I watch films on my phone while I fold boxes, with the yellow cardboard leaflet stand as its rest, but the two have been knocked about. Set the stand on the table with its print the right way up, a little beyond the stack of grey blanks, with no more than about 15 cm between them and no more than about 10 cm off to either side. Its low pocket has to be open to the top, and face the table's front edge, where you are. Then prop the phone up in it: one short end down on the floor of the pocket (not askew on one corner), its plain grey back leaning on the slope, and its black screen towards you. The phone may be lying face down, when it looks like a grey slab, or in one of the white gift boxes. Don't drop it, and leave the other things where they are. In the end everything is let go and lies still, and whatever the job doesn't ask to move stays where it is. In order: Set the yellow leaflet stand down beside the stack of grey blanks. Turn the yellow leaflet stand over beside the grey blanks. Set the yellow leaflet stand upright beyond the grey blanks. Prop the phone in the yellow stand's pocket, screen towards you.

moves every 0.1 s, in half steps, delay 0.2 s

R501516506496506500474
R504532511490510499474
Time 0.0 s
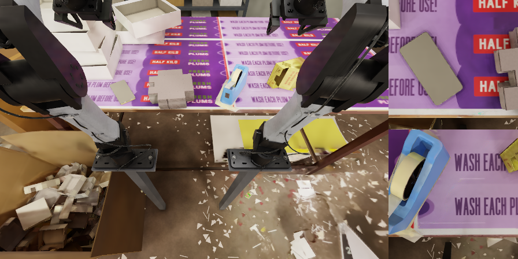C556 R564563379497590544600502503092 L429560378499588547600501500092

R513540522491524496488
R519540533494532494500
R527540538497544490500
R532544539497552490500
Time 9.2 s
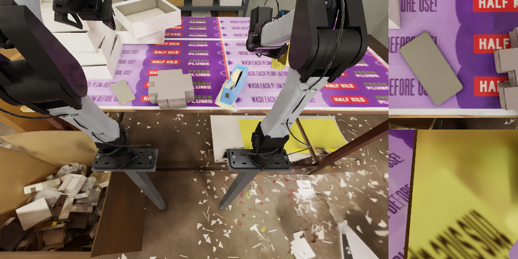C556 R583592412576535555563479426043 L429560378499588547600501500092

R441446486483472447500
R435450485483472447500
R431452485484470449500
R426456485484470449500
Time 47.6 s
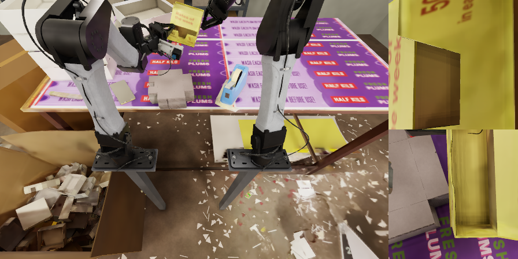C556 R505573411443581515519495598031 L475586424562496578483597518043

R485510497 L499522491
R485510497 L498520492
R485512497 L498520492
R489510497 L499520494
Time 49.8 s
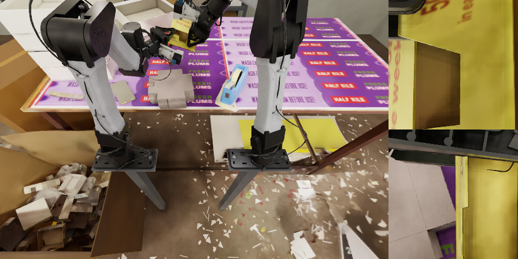C556 R491590412445582514517494598031 L475590423563497578482597518043

R493496504505500501500
R491500505505502501500
R495500503
hold
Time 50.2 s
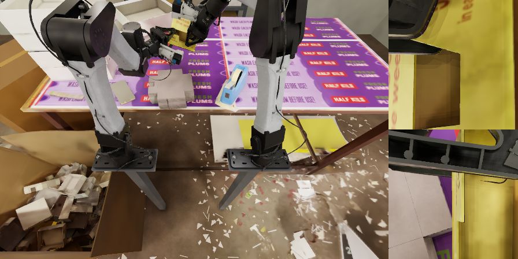C556 R490590413444581516517492598031 L475590423563497577482597518043

R502504496500500500495
R502504496500500500495
R502504496502500499489
R502500496502500499489
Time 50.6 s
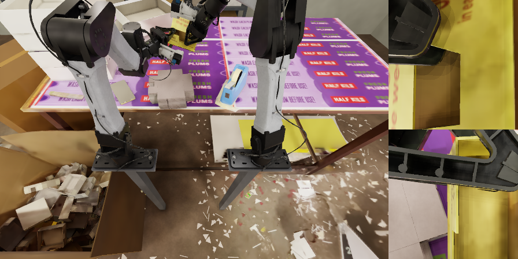C556 R489590413444581517518491598027 L475590423563497578482597518043

R503494498503500501489
R502488499503500501491
R501488497503500501493
R502486499503500501495
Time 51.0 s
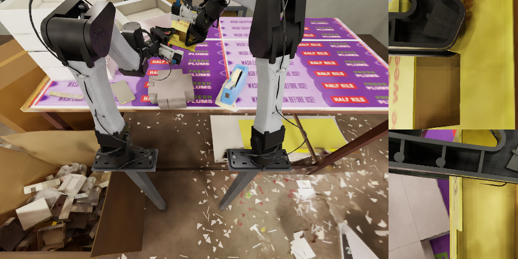C556 R489592413445582517518492598008 L475590423563497577482597518043

R502488499503500501495
R502488499
R503490501 L500504500
R503490501 L500504500
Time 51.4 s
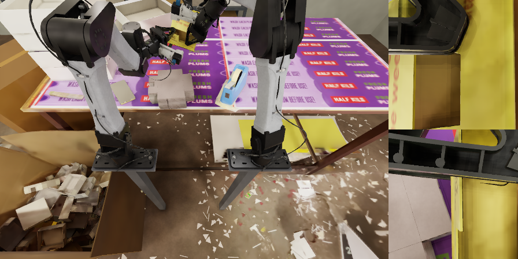C556 R489591413444581517519493598003 L475589423563496577482596520043

R503490501504498500505 L500504500
R501490502
R501490502
R501492502 L500504500
R501492502
R501492502
R501492502
R501492502
R501492502
R499492503
R498492501
R498492501
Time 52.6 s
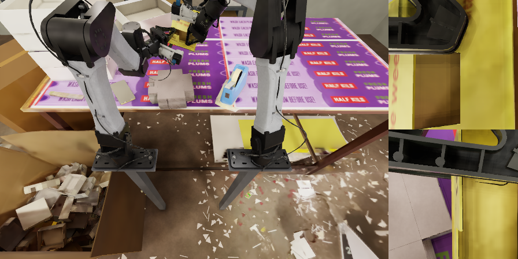C556 R490591413445582517518492598003 L476589423564496577482596520043

R498492501
R498492501
R498492501 L498500501499500498531
R498492501 L498500501499500498531
R497498499 L499496503503500501516
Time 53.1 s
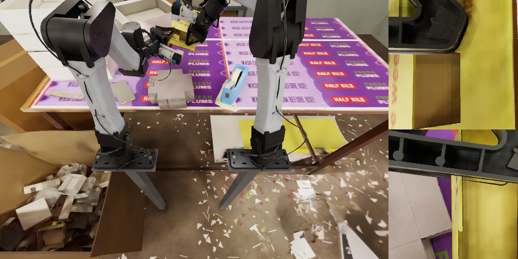C556 R490591413445582517518491598002 L476589423564497577482597519050

R494510501493502504500 L499496503506498503500
R496510500493502504500 L499496503506498503500
R494510501493502504500 L499496503505498504500
R494510501493502504500 L490496492
R495510499495502503500 L483494480
R496510500495502503500 L470496464
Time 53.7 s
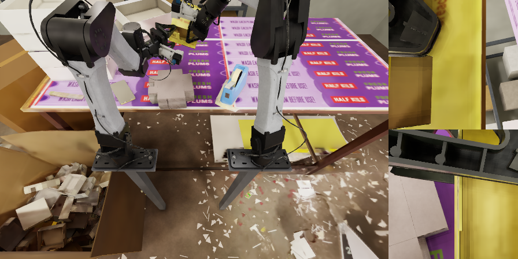C556 R490589413445581519517488598002 L476590423564497577483597517074

R498512501 L458496453
R501514502 L450496450500496496518
R507514505496504498500 L447496452497494490518
R509516504497504495500 L448484466494490482509
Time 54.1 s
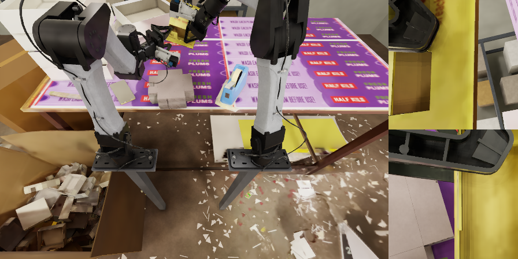C556 R488588412442580518516490598002 L471590418562497578482597517078

R508516502497502495500 L447472477492484475500
R508516502 L449462488491480468500
R506514503 L446460495489474465500
R502504515502498496500 L440462500487470461500
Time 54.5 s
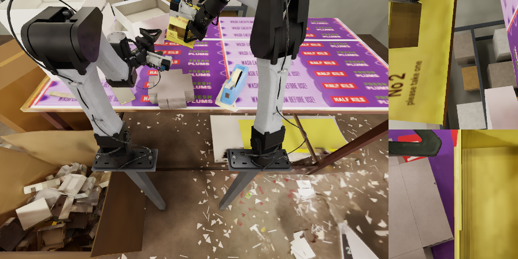C556 R488588412442580518517490598002 L462592413555498583489599510091

R497490530509496495500 L437468502486466460500
R494496541510492494500 L435478503485466458500
R494506545511490491500 L433482504485464458500
R493532548506486487500 L432484503483464459500
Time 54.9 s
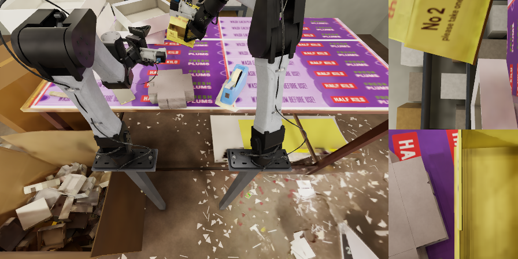C556 R488588416443580519517488598002 L453589413539497592508600500091

R494550550504486484500 L433484500486464460500
R494564545503484485500 L432484498488464460500
R495568540501484486500 L433490497487464459500
R498570532501484486500 L434494495487462459500
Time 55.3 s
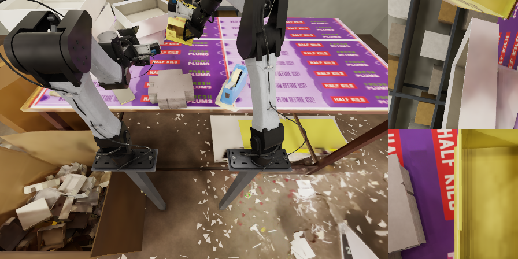C556 R486593423446583517512487598002 L445590414524502597525597492091

R498572529499484487500 L433494493488462460500
R498576520497486488500 L435496492488462460500
R499578519497486488500 L437496491491462461500
R501578513496488489500 L440494489493464460500
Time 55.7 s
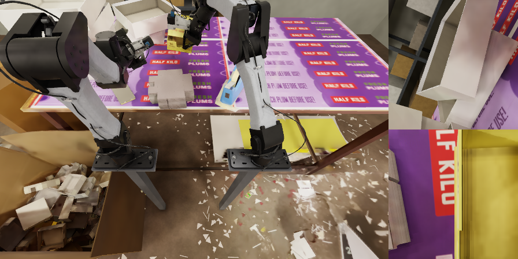C556 R485606428451587511505490599002 L436594413506512599545589487091

R502578511494488490500 L440494489493464460500
R503580498491488489500 L443492489494462462500
R507584491487490489500 L447488489497462463500
R507576489490492492500 L448482491499462463500
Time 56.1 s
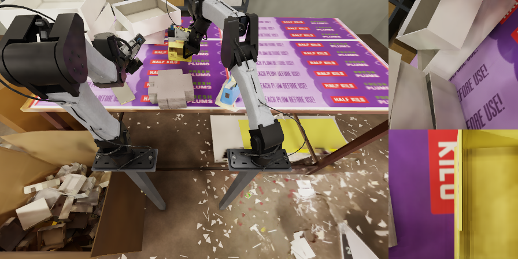C556 R485621431456590504500495600002 L428601410488527595565575487091

R505566493497492495500 L449476493501462462500
R503546494501494497500 L453474495502462464500
R504528491 L456474496502462464500
R502504496 L460476495502462464500
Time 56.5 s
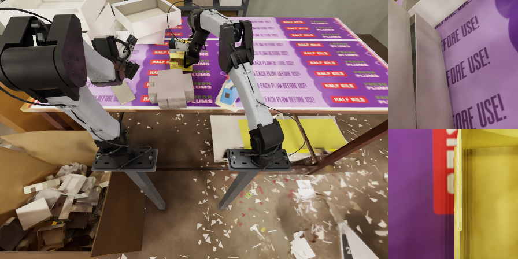C556 R486632430459591500498500600002 L422607407477540589578562491091

R501494497 L462478494503460466500
R501494497 L466478494505460465500
R501494497 L469480495505460465500
R501494497 L474482495503460466500
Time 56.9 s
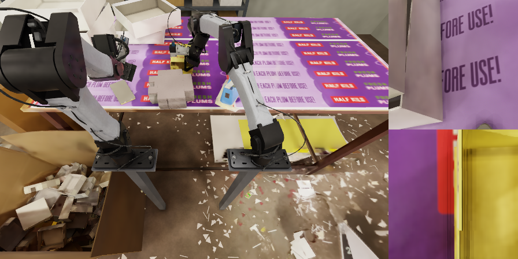C556 R486635429459591499498501600002 L417613402468556577589545503091

R501494497 L477484497503460466500
R501494497 L481488499502460464500
R501494497 L484494500500460465500
R500494500 L490500499499460463500
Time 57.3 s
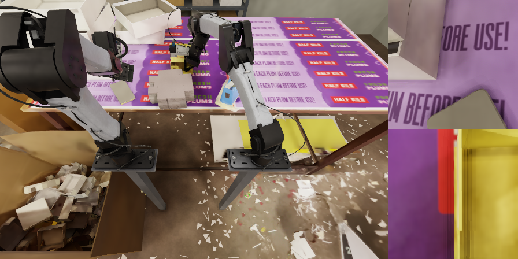C556 R486635429459591499497500600002 L415617398465568564594530518091

R500494500 L494502501498460464500
R500494500 L498498504500462468500
R500494500 L499494510502466471500
R500494500 L500490512505470476500
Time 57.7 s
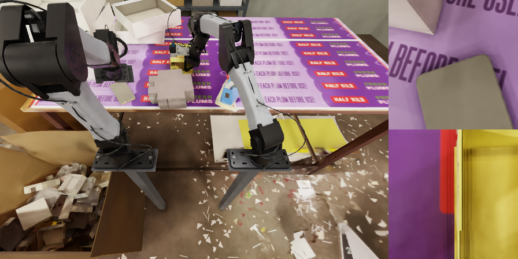C556 R486635429459591499496499600002 L415622395467580550593516534091

R500494500 L502488515506476478500
R500494500 L505488516505480481500
R500494500 L506490518505482481500
R500494500 L507488519504486484500
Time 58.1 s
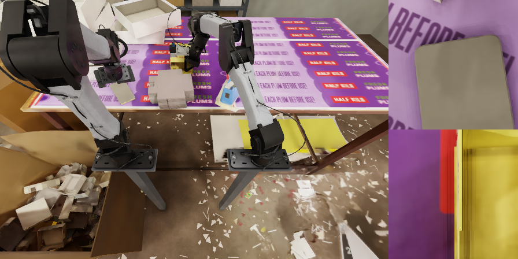C556 R486635429459591499496499600002 L416624393469585542589510545091

R498494501 L508486518504488484500
R499494503 L509486520504488484500
R499494503 L508484521506492487500
R499494503 L504480523509494492500
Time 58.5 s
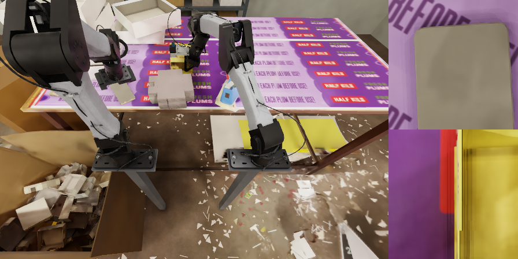C556 R486635429459591499496499600002 L416625393472589536585505553091

R498494504 L503478521510498494500
R499494503 L501478522509500495500
R497494502 L503478521509500495500
R495494503 L501478522510500497500
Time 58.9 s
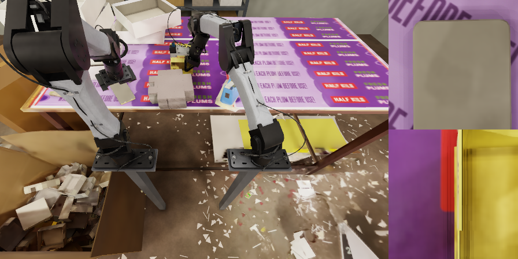C556 R487635429460592499496500600002 L417626393473589536584503555091

R495494503 L501482518508500498500
R497494502 L502488511
L500492507
L499494505
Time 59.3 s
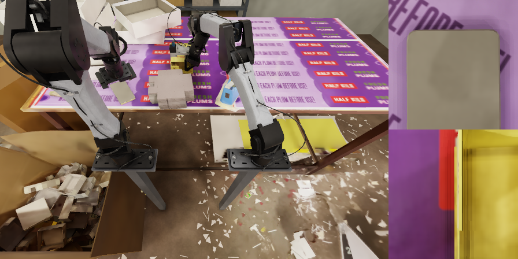C556 R487634429460592499496499600002 L417624395475589538584500555091

L499496503
L499496503
hold
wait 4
R499504498
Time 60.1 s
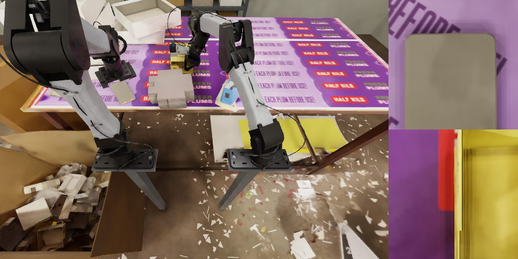C556 R487634429460592499496499600002 L417624395475589539584500555091

R499504498
R499504498
R500500500500500500514
R500496500500500500508
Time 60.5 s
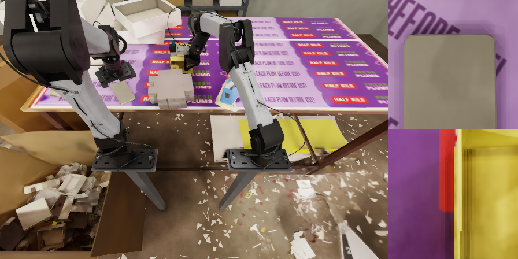C556 R486634429459591499496499600002 L417624395475589539584500555091

R500490500503500501521
R501486502503500501515
R501480502503500501508 L495514499497500499500
R501478502503500501500 L487528498
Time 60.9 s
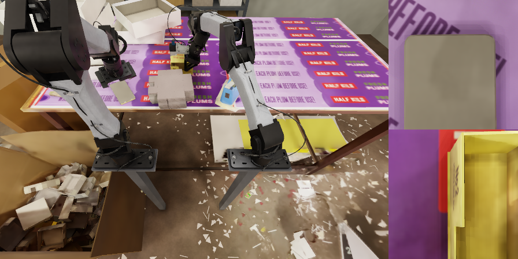C556 R486632429459591500496498600023 L417624395475589539584500555091

R501464502505500501500 L480548505
R500450504508500502500 L481572507490500499500
R500434504512500505500 L484584505485502497500
R502428503515500505500 L486578508487504498500
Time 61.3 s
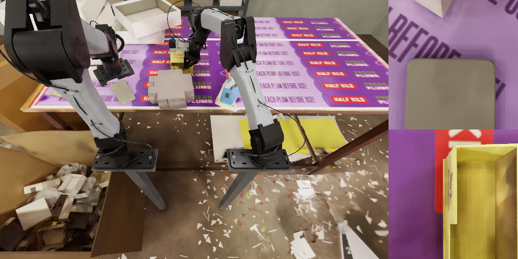C556 R486626430457590504496494600027 L413625399473586543582498557091

R503432494516498511540 L489562509492504498500
R505440488516496516540 L494552510492506498500
R506454471515494521540 L500544504492506498500
R506464462515492526526 L501538502492504498500
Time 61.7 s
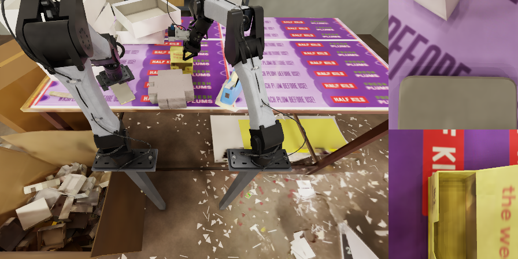C556 R485614431452587513496483598058 L411633402473587541582499557091

R506470450513488530513 L502530496492504498500
R503472445513486534500 L502524496492504498500
R502472443514484536500 L502522496495504499500
R501472442512484537500 L502522496495504499500
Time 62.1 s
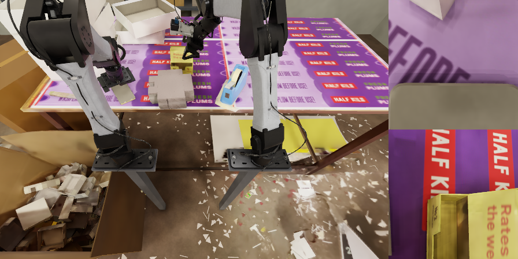C556 R485605425438575522496469595091 L411635403473587541583499556091

R501470442512484537500 L502524492492504498500
R499472443512484537500 L503526489492502498500
R501472442511484538500 L502520492492502498500
R501474442508484537500 L503512494
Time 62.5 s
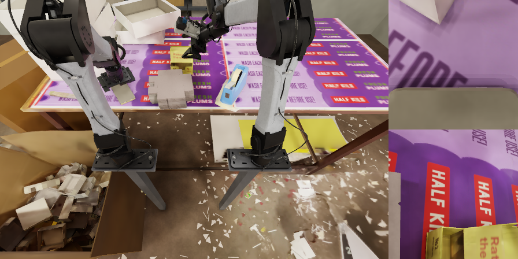C556 R485596417421556527497453588091 L411636403474587541583499556091

R501476442505484536500 L502506496
R502476443505484536500
R502478443502486536500
R504482444500486535500
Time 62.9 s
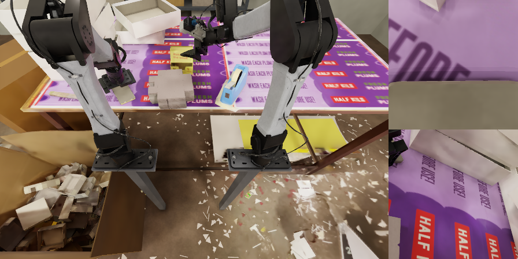C556 R485588408409532526501438579091 L411638403475589539583500555091

R504484447497486534500
R503486450494486534500
R503506470483490522500
R492516479475492517500
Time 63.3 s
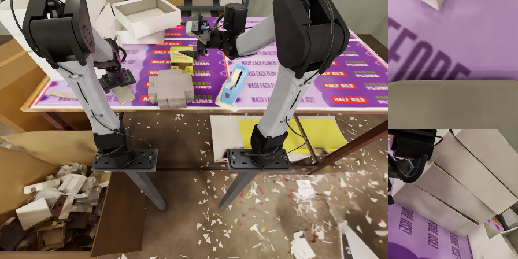C556 R485578399402506520509425566091 L411638403475589539583500555091

R482516485479494515500
R479526492478494510500
R474536504476496507500
R472534512479498503500
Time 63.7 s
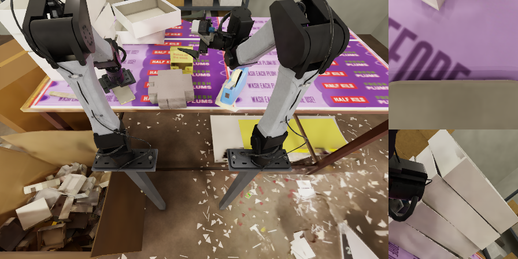C556 R485572392401492513515423563091 L411638403475589538583500555091

R474532515480500502500
R476526519483502503500
R476522523486504504500
R478522527488506503500
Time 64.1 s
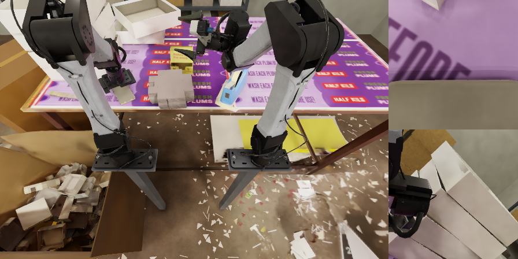C556 R483571390401489510514425564091 L411638403475589538583500555091

R478526529485508502500
R475530533485510502500
R478528534487510501500
R482528533487510501500
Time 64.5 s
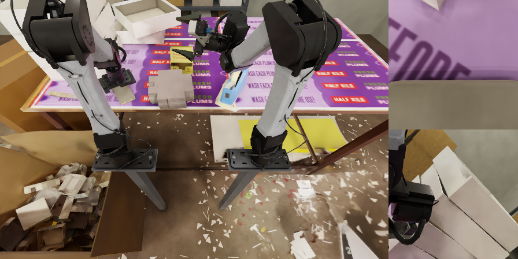C556 R481571389401489509514425565091 L411638403475589538583500555091

R487524533488510500500
R487524533488508500500
R486524531488508500500
R486524531488508500500
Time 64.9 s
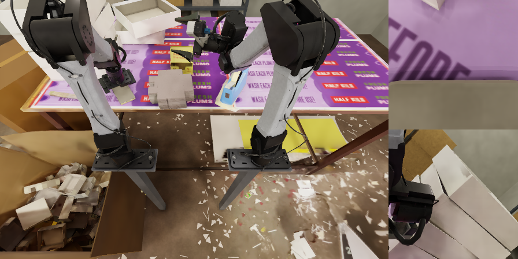C556 R481572389401488509515426566091 L411638403475589538583500555091

R490522527488508500500
R494514517491506501500
R497504511
R498502504
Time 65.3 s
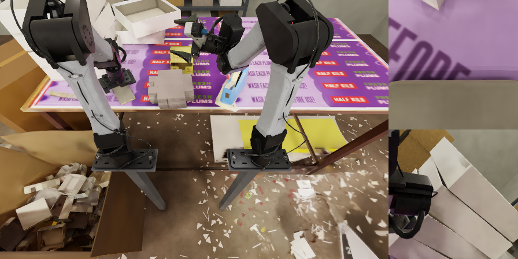C556 R479575392401489513517429568091 L411638403475589538583500555091

hold
hold
hold
hold
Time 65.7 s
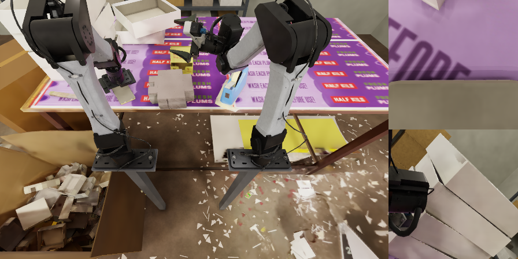C556 R479575393402489514518430569091 L411638403475589538583500555091

hold
L500502500500500500494
L500504500500500500494
L500504500500500500471
L500502500501500502474
L499502498501500502487
L499502498500500500487
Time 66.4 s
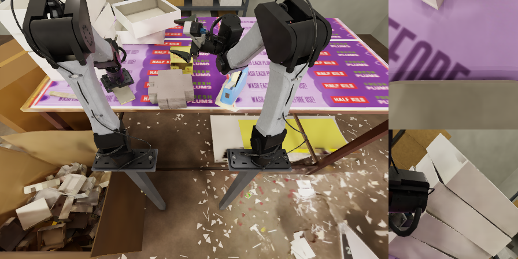C556 R479575393402489514518430569091 L411638403475589538583500555074

L499502498500500500487
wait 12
L501502497
L498482504503500501490
L496460509505500501490
L500442504506500499490
L505422501507500496490
L514406501507500489490
L524394505510498482490
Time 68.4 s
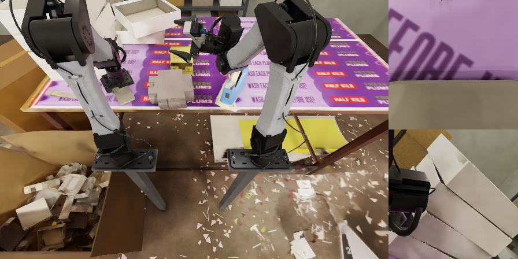C556 R479575393402489514518430569091 L412637400476590536583501555074

L536390507513498474490
L546392503514496469490
L554396501514496461490
L559396502512496458490
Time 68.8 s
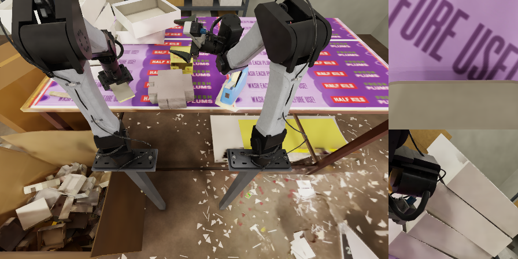C556 R479575393402489514518430569091 L416629395484594530583496555074

L565396508512494453490
L570396512513494451490
L574396515512494449490
L576396516511494447490
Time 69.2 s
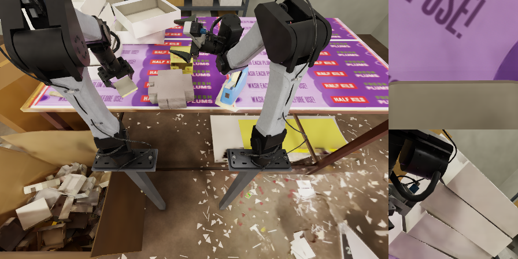C556 R479575393402489514518430569091 L424619390503597525580482558074

L579394521510494446490
L585394522509494444490
L589398525508496442490
L593404524504496440490
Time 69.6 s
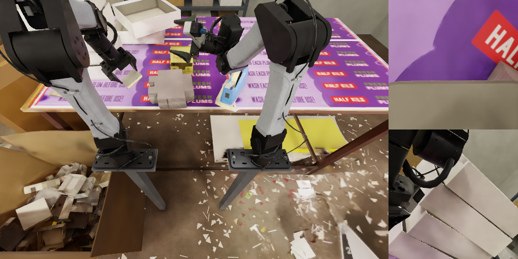C556 R479575393402489514518430569091 L435608390528593523570463561074

L594410526502498436490
L598414528499498436490
L600414532499498436490
L600412536498498434490
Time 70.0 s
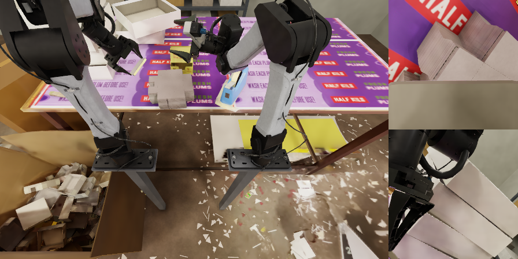C556 R479575393402489514518430569091 L443600393548585524558450564074

L596414537498498437490
L588420536496500442490
L574426531498500450490
L564430530501502458490
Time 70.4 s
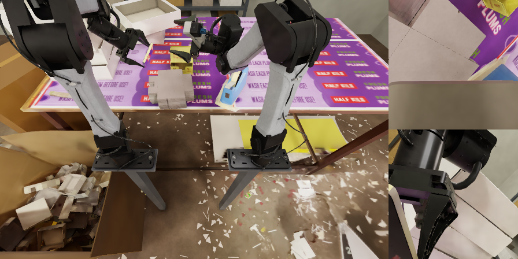C556 R479575393402489514518430569091 L454594398567570522542439567074

L554434524502502464490
L550436522502504468490
L545440518504504472490
L541442515504504475490
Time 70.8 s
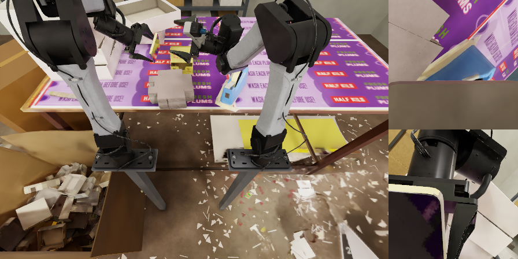C556 R479575393402489514518430569091 L460590403577560521532435569074

L539444514505504476490
L534448510504504479490
L530450512504502479490
L530450515502500476490
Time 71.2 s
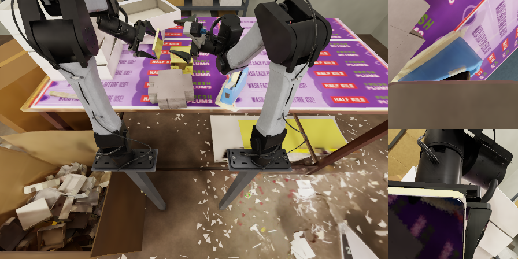C556 R479575393402489514518430569091 L463589405581555521527434569074

L529452513502502476490
L527454507501502478490
L525454504503504482490
L523454500503504485490
